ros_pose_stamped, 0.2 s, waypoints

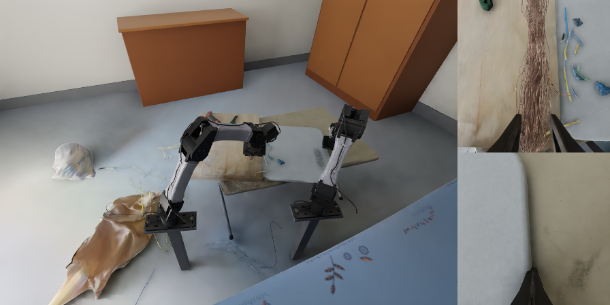R 414 -540 -10, 54 -10 -83, -26 -96 -6, 0. L 293 -77 100, 57 -7 -82, -15 -99 -1, 36. Camera -506 117 853, 73 -7 -68, -9 -100 0
right_pose: {position: {x: 0.4140, y: -0.5396, z: -0.0103}, orientation: {x: 0.948, y: -0.135, z: 0.287, w: 0.010}}
right_gripper: {position: 0.0000}
left_pose: {position: {x: 0.2933, y: -0.0772, z: 0.0998}, orientation: {x: 0.950, y: -0.072, z: 0.302, w: 0.016}}
left_gripper: {position: 0.0355}

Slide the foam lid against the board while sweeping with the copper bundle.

right_pose: {position: {x: 0.4138, y: -0.5429, z: -0.0105}, orientation: {x: 0.950, y: -0.132, z: 0.285, w: 0.003}}
left_pose: {position: {x: 0.2987, y: -0.0604, z: 0.0717}, orientation: {x: 0.951, y: -0.073, z: 0.300, w: 0.015}}
left_gripper: {position: 0.0000}
